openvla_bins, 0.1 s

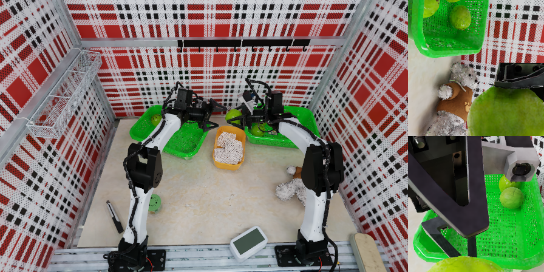R 119 -85 903, -95 -2 31, 25 -64 73, 66. L 69 -84 916, 93 6 37, 32 -68 -67, 92. Camera 883, 0 -65 -76

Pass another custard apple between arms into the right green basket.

146 129 137 116 150 138 71 109 128 137 132 103 118 255
